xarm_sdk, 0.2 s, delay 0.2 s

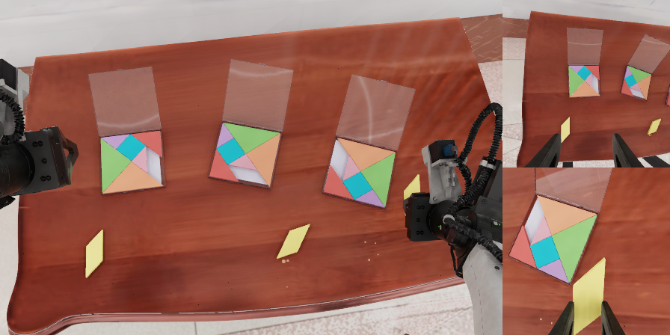R 264 -275 62, 51 16 -84, 10 -99 -13, 25. L 265 244 267, 53 -14 -84, 7 -98 21, 49. Camera 6 -6 858, 38 0 -93, 0 -100 0
right.set_servo_cartesian([263.7, -274.8, 62.1, -171.5, -31.5, 1.1])
right.set_gripper_position(228)
left.set_servo_cartesian([265.2, 243.9, 267.4, 166.2, -30.6, 11.3])
left.set_gripper_position(441)

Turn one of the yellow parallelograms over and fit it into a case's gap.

right.set_servo_cartesian([277.7, -218.5, 89.9, -143.9, -38.9, -20.5])
right.set_gripper_position(134)
left.set_servo_cartesian([283.2, 200.7, 256.9, 137.0, -33.5, 29.9])
left.set_gripper_position(433)
